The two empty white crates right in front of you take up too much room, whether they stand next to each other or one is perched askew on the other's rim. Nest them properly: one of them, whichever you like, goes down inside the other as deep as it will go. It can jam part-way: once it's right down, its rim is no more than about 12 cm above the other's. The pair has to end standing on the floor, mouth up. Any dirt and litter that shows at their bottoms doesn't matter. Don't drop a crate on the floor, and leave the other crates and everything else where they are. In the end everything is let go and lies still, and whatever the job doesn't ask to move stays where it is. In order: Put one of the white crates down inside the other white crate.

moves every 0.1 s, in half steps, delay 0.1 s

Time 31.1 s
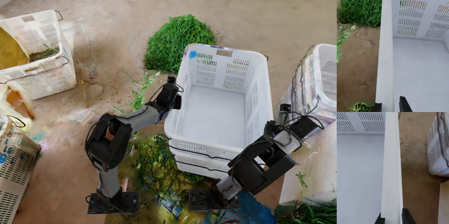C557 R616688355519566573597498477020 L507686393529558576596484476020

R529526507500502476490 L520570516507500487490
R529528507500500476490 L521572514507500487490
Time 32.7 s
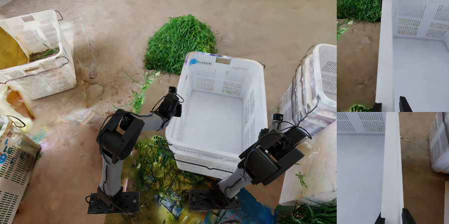C557 R617703355520565574597497476020 L508701394529557577596485475020

R524498500494500479490 L516542504501498488490
R524498500494500479490 L516542504501498488490
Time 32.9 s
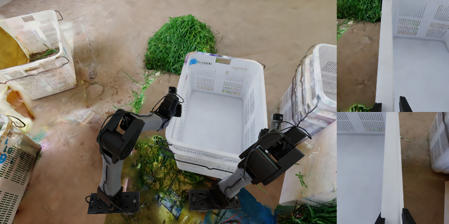C557 R617703355520565574597497476020 L508701394529557577596485475020

R524498500494500479490 L516542504501498488490
R524498500494500477490 L516542504501498488490
R524498500494500479490 L516542504501498488490
R524498500494500479490 L516542504501498488490
R512496499497500490540 L508518503501498494540
R500494498500500500540 L500494500500500500540
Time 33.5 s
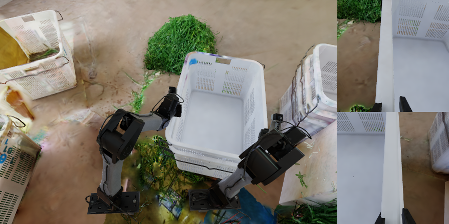C557 R618702356520563575597496477028 L509699395530554578595484474028

R497488494496500504540 L497490494496500502540
R475514471480504518534 L481546468471498511534
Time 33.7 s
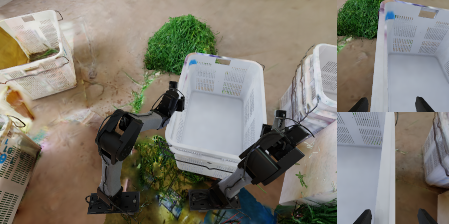C557 R622691360524551583597489479071 L512676400535533587593481469070

R467502452471508523529 L473588449452498519529
R463526448465508527513 L471648445439498526514
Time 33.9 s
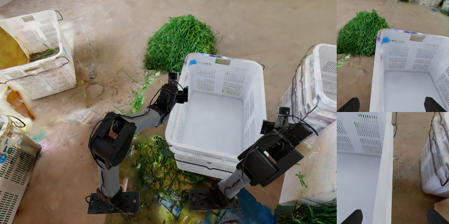C557 R622686361524548585597487479091 L512668401536528589593481468090

R461556446461510530500 L471684445435498530500
R457594447456510536500 L473706447433498529500
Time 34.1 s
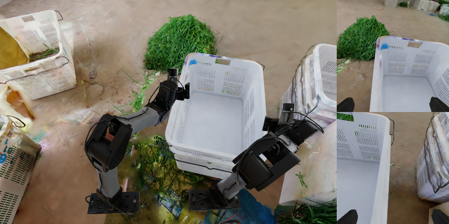C557 R623678361526543586596484479091 L512663400536526590593481468091

R455622445454510541500 L475722449431498529500
R455620445454510540500 L477722449431498529500
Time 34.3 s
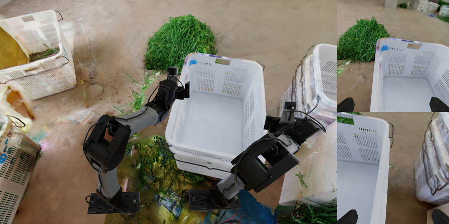C557 R623679361526544586597485479091 L512663400536526590593481468091

R457616447456510538500 L477720449431498529500
R461612448456510536500 L477716451433498527500
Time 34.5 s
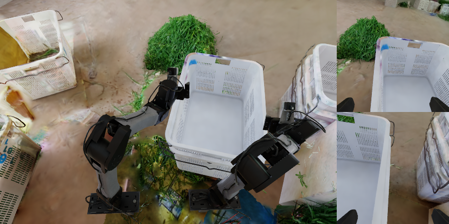C557 R622680361525546585597487479091 L511665399536529589593481469091

R463606450458510534500 L479704454437498526500
R464598454463510532500 L480680458443498524500
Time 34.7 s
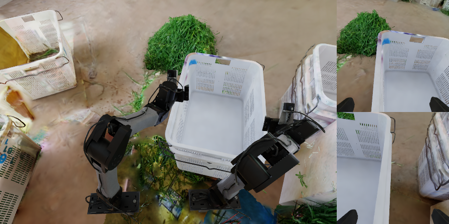C557 R622683359525550583597488478091 L510676398534539586594481472091

R466588458467508529500 L484640462454500521500
R466534458471506527500 L486552460466500517500
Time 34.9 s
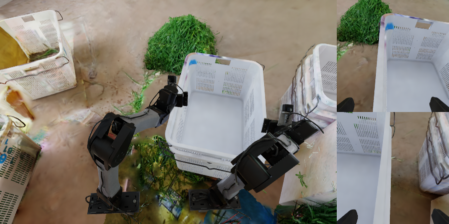C557 R621685358525554580597489477091 L509683397532546583595482474091

R464478444477504524500 L483476446476500514500
R463424432486502519500 L481418434485502511500
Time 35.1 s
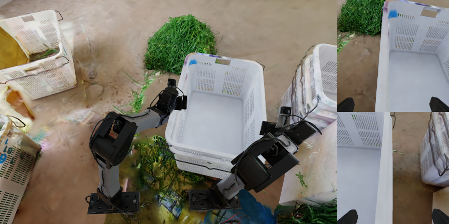C557 R619689355522561576597493477091 L508688394529553580596483476091

R475412445493500511500 L485404446493502505500
R477436468497498510500 L492416461
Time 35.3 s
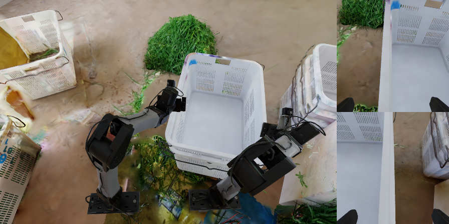C557 R620680350526561575596490474091 L507680390530554579595483475091

R467482487494494516500 L494460477496502504500
R463508490494494521500 L494494483491500509500
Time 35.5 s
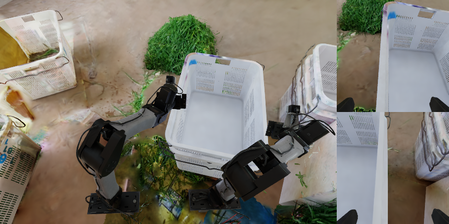C557 R620677349527561575596490474091 L507676389531552580595482475091

R469502493496494518500 L495492485493500507500
R472498495498496516500 L497488488495502506500
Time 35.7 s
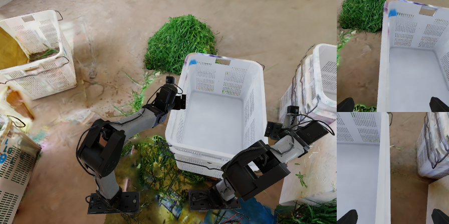C557 R619679348525563574596491475091 L506677389530554579595483475091

R476494498499496512500 L497484490
R482492498501496510500 L497482492
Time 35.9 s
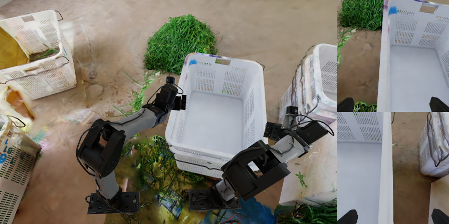C557 R618679348523563574597494476091 L506678388529555578596484476091

R486494499501498506500 L499482494
R490494499 L498486496
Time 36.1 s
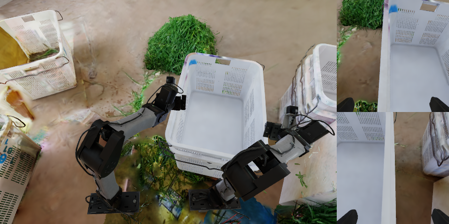C557 R617678348521564574597496477091 L506676388529556577596484475091

R494496497 L500492500
R498498498
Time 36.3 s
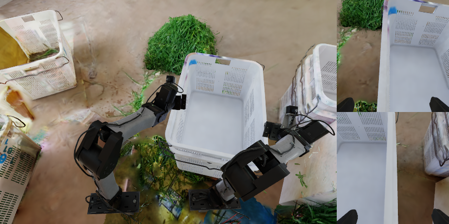C557 R616678348520564574597496477091 L506675387530555578595484475091

hold
hold
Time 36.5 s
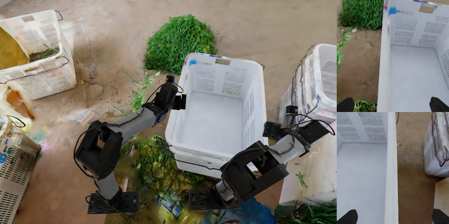C557 R616677348520564575597496477091 L506675387530556578596484475091

hold
hold
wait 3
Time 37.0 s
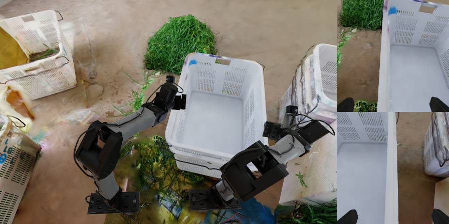C557 R616677348520564575597496477091 L506675387530556578595484475091

hold
hold
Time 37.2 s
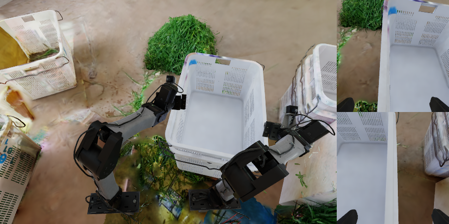C557 R616677348520564575597496477091 L506675387530556578595484475091

hold
hold
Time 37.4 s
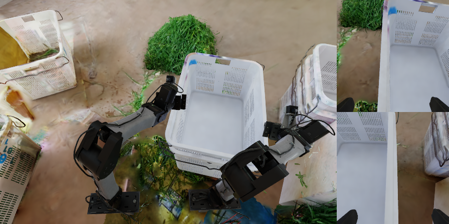C557 R616677348520564575597496477091 L506675387530556578595484475091

hold
hold
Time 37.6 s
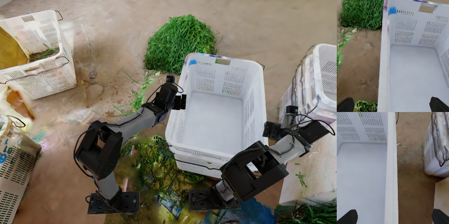C557 R616677348520564575597496477091 L506675387530556578595484475091

done
